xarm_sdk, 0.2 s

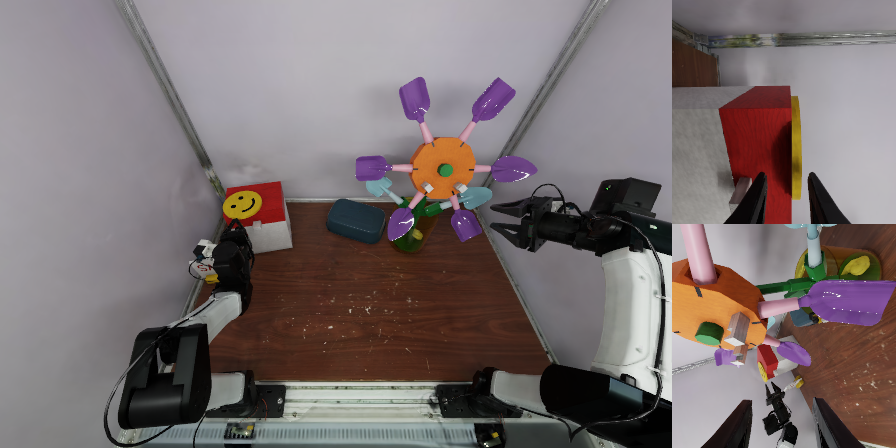R 326 -314 374, 69 54 -48, -42 -24 -87, 42. L 423 372 228, 96 28 -2, 3 0 100, 33. Camera -49 63 800, 64 1 -77, 0 -100 -1
right.set_servo_cartesian([325.7, -314.0, 374.3, -118.9, 3.6, -54.1])
right.set_gripper_position(381)
left.set_servo_cartesian([423.2, 372.4, 227.9, 91.4, -0.6, 106.3])
left.set_gripper_position(302)

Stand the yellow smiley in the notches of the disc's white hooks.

right.set_servo_cartesian([325.7, -313.9, 374.4, -118.9, 3.5, -54.1])
right.set_gripper_position(375)
left.set_servo_cartesian([439.1, 372.7, 236.6, 90.1, -0.2, 105.3])
left.set_gripper_position(296)
